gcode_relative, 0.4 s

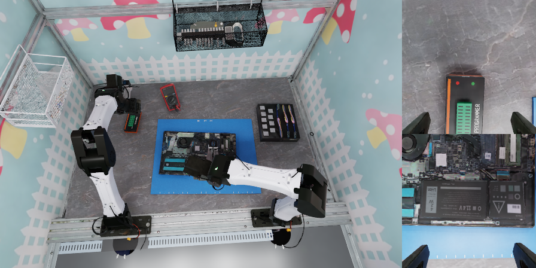R 181 -46 122, 43 -1 -90, -7 -100 -3, 90. L 515 311 89, 41 -6 -91, -8 -100 2, 84. Camera -95 10 948, 47 -3 -88, -6 -100 0

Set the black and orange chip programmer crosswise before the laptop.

T1 G91 G1 X17.6 Y-108.8 Z0.8 A0.1 B2.2 C10.6 S90.2
T2 G91 G1 X3.7 Y1.6 Z-16.9 A0.8 B5.2 C-0.3 S84.0
